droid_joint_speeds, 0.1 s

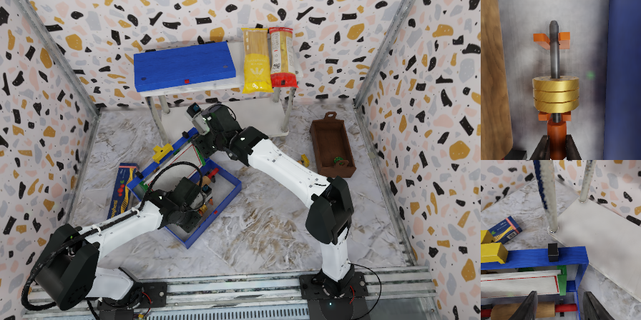R joints 43 113 108 -33 -2 1, 406 87 244, 55 56 -62, 70 -72 -3, 44. L joints -38 82 44 -34 -3 5, 229 132 42, 27 -15 -95, -67 -74 -7, 15. Camera -121 -12 949, 53 -3 -85, -5 -100 0

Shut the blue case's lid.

[0.01, -0.01, 0.00, 0.01, 0.03, -0.01, 0.54, 0.00, 0.00, 0.00, 0.00, 0.00, 0.00, 1.00]
